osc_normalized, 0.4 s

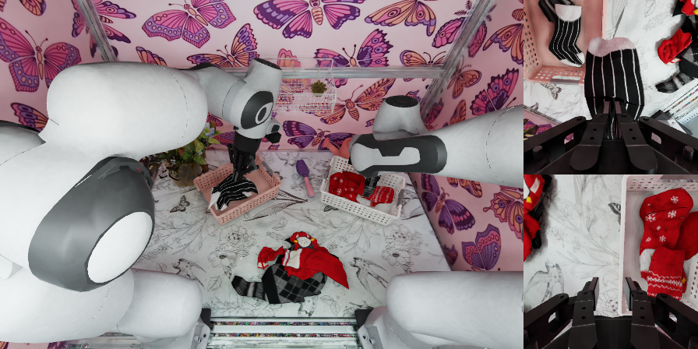R 378 -277 205, -2 -7 -100, 91 -41 1, 30. L 367 138 285, -20 26 -94, -79 -61 0, 4. Camera -136 61 890, 64 1 -77, 1 -100 0

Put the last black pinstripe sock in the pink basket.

[-0.276, 0.208, -0.093, -0.061, 0.013, 0.044, 0.29, 0.293, 0.006, -0.173, 0.000, 0.000, 0.000, 1.00]
